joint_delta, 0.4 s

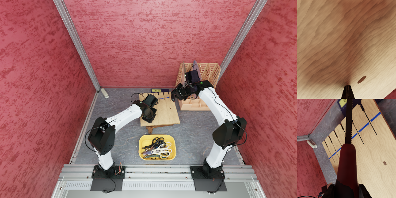R joints 17 105 107 -56 -21 56, 431 -112 263, 42 50 -76, -37 -66 -65, 29. L joints -38 102 81 -45 4 -96, 323 28 134, 27 -32 -91, 77 -49 40, 0. Camera -121 62 885, 63 0 -77, 0 -100 0

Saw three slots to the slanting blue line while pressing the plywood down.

R435497458576307649471 L499513497498499494500
